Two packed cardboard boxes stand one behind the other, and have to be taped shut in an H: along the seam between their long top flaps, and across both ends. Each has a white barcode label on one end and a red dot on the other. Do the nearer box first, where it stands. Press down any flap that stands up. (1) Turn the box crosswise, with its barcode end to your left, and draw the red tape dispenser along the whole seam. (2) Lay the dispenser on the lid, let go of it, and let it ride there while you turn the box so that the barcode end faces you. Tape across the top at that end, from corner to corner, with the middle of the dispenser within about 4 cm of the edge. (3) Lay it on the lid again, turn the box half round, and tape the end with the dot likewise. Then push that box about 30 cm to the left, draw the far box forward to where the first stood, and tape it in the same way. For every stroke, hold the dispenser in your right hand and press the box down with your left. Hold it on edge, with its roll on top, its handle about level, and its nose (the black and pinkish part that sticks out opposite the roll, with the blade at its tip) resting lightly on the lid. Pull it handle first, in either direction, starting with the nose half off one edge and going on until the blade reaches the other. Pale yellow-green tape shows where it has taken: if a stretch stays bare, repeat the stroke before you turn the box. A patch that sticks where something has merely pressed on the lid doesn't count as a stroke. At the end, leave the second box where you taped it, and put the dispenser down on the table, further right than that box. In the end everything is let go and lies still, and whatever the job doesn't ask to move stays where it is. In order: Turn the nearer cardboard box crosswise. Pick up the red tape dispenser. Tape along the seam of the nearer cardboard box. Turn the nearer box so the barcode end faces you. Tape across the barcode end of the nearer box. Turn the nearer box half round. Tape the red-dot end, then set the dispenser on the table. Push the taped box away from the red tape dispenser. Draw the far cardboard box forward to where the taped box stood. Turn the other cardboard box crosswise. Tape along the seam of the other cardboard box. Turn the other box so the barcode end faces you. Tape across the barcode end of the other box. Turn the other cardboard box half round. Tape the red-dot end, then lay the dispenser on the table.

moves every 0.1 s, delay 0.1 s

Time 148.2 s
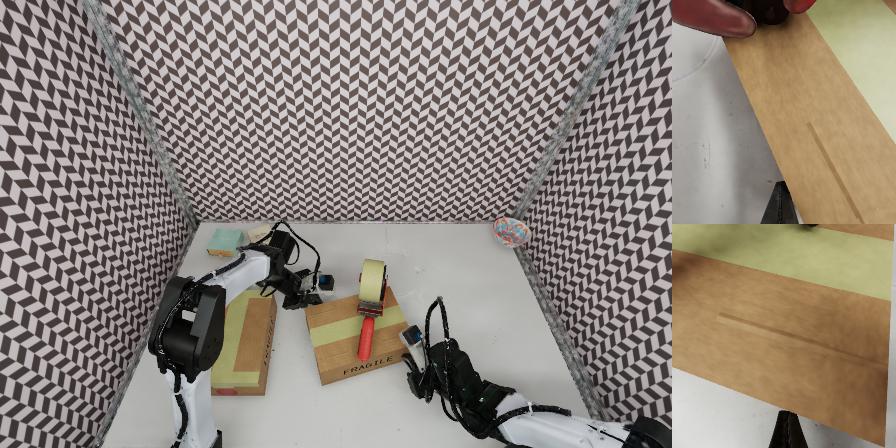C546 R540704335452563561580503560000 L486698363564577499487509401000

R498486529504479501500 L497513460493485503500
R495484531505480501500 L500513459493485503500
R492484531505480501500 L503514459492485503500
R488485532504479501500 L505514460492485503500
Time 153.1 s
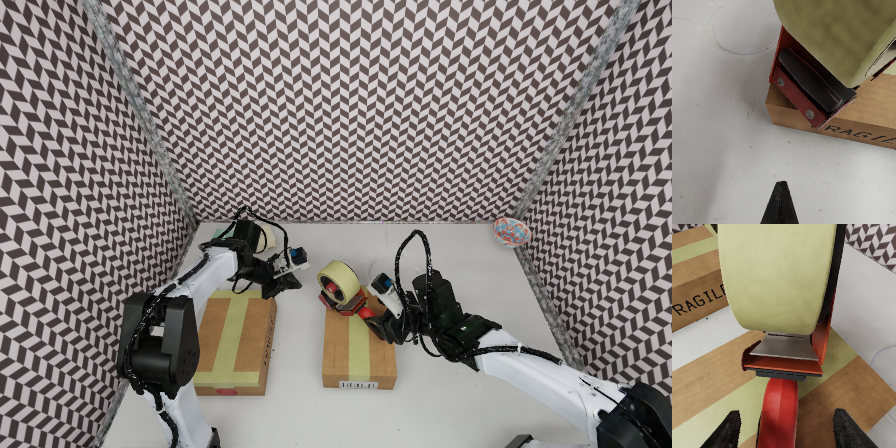C546 R518674350432555549559501581059 L474685371570570513517502401000

R495528505500509501500
R496534503499509500500
R497531501499508500500
R499527500499507500500
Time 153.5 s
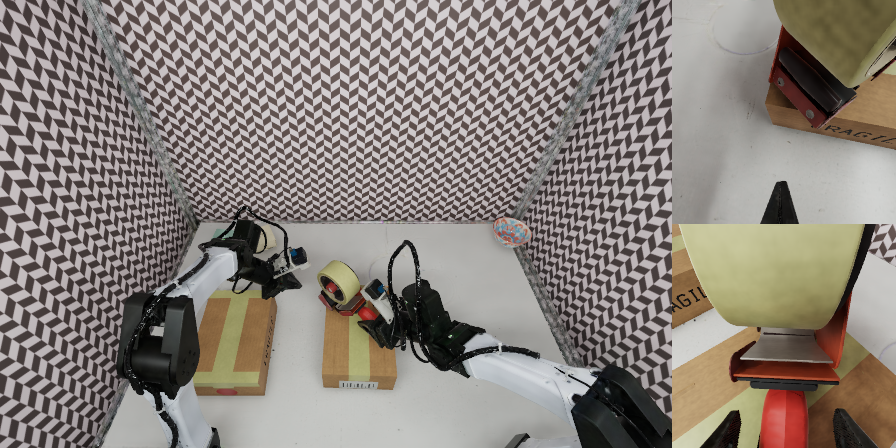C546 R516682351435555552563501577059 L474685371570570513517502401000

R501518500499505500485
R502513499499503500485
R503509498499502499460
R503511496498501499461
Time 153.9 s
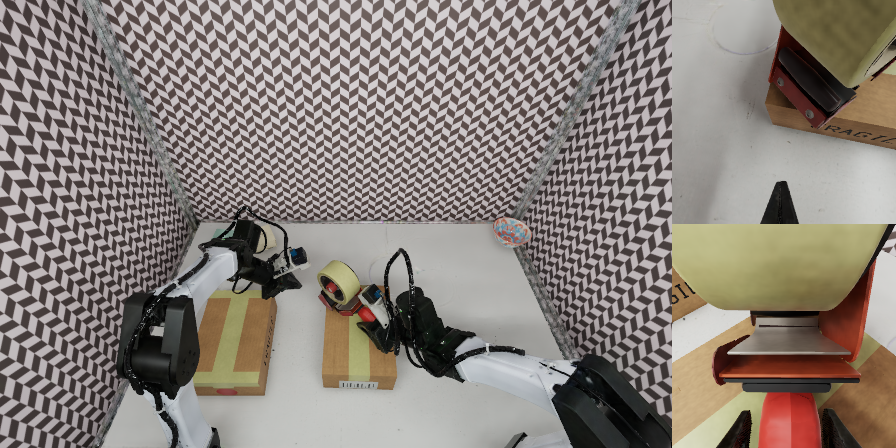C546 R515686351437555555566501575038 L474685371570570513517502401000

R504512495497500498469
R504512494497500498473
R504512494497500498473
R504512494497500498473
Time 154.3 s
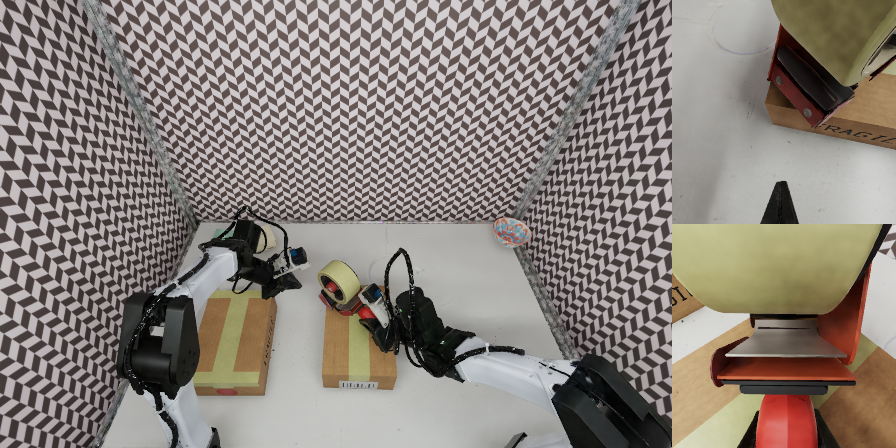C546 R515686351437554556567501574027 L474685371570570513517502401000

R504512494497500498490
R504512494497500498490
R504512494497500498490
R504511494497500498490
R503511494497500498490
R502503496498500499490
R500495497500500501490
R498483499502499502490
R495471501504498504490
R493463499504495505490 L500500497499501500500
R490454498505492505490 L500501495497501500500
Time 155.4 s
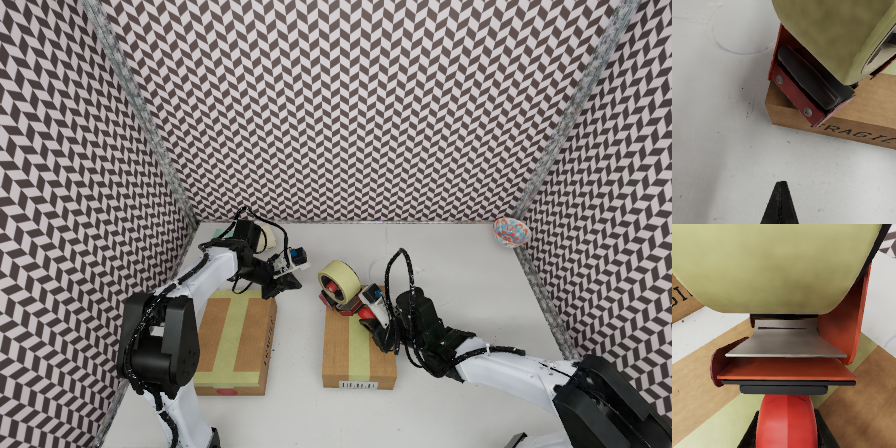C546 R515685351437555555567502574027 L474685370570570513517501401000

R489447493503484504490 L496498488493503500500
R488439488502476503490 L491494483489505500500
R487430478502470503490 L487487489484509503500
R486422471503468504490 L484483495481512506500
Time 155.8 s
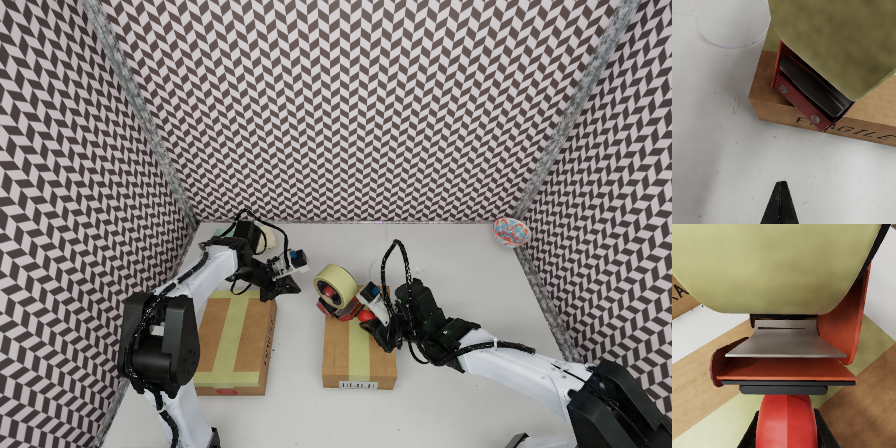C546 R515683347436564542559506581027 L473684367569572505514494401000

R485422457505465505490 L500491500486514515500
R484424447507464505490 L516502494490516524500
R487435442507463505490 L538507479500515530500
R489446439505463504490 L552507472510514533500
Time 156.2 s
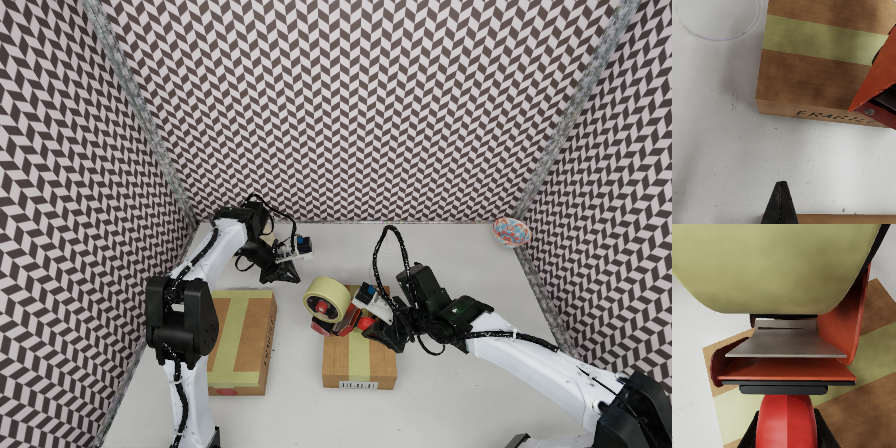C546 R514674336433571519537510592027 L475680371558581492502489401000

R489453454505468506490 L548510462514511530500
R489455469506475508490 L538505463518507525500
R487454487507483512490 L521499474516504515500
R483454498508489515490 L511497484511502509500
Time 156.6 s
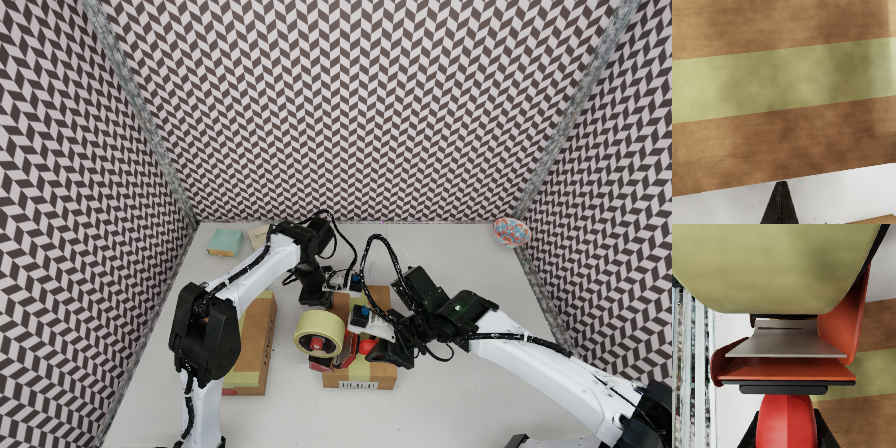C546 R514670323436577500514512598027 L494685354532594489483494402000

R481457500508492516490 L501497499508498504500
R482460500507493516490 L498497504505497502500
R482460500507493516490 L497494506505497501500
R482460500507493516490 L499491505505498500500
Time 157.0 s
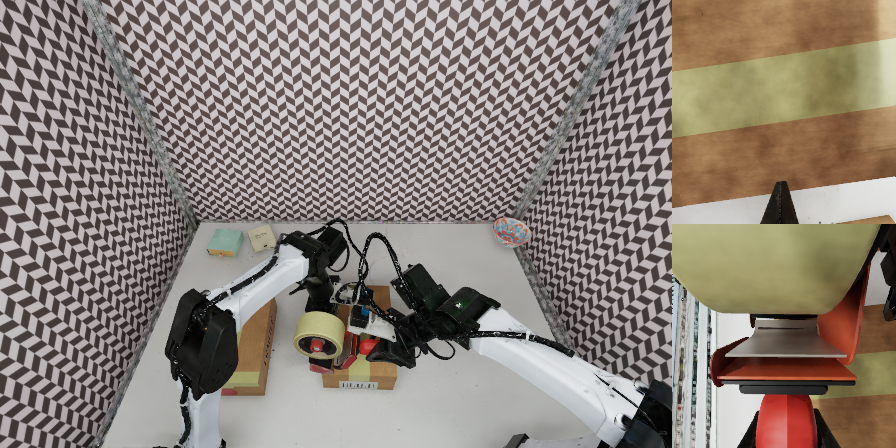C546 R514669322437577499512511599027 L495687351526596493482498402000

R482460500507493516490 L499491505504499499500
R482460500507493516490 L499491504504499499500
R483462500506493516490 L499492503503499499500
R485467499505494514490 L500494502
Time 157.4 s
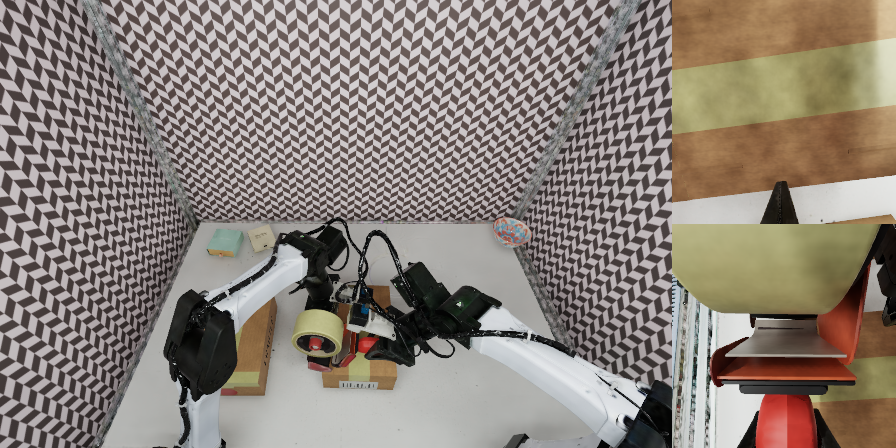C546 R513667323434575500511509599027 L495686351526596495483500401000

R490476497503495511490 L500497501
R495487496501497506490
R499496497499498503490
hold
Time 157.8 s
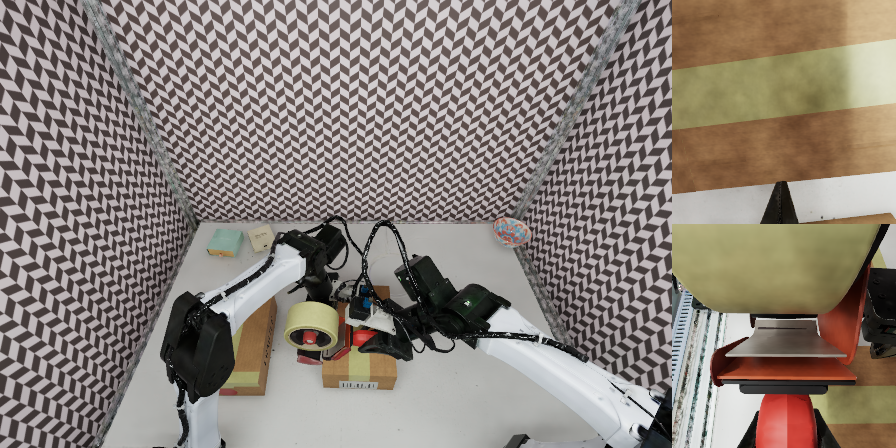C546 R509659323426567500505506600027 L495685351526596497484501401000

R501503501
R501504500
R501504500
R501504501
R501504501
R501504500
R501504500
R501503500
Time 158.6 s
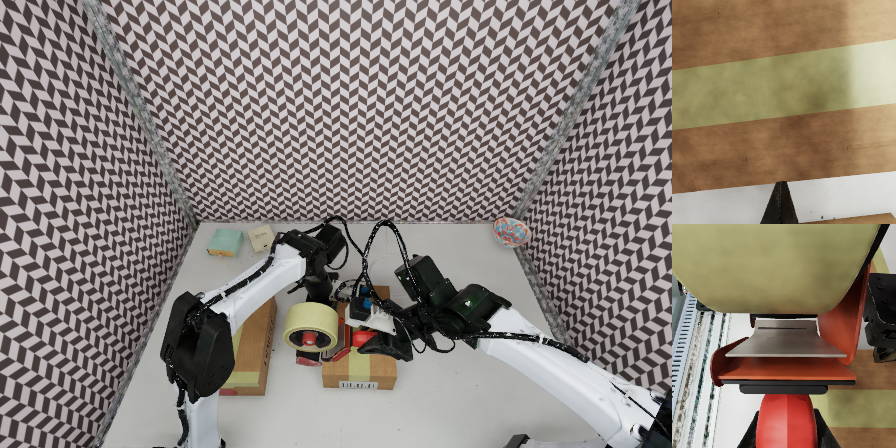C546 R509659322425567499503506600027 L495684352526596497484502401000

R501503500
R501503500
R501503500
R496505506503501502490 L501505503501500499500
R491506511506502504490 L503509505502500499500
R488523513507502505490 L501517503501500500500
R488539513506502504490 L498526500499500502500
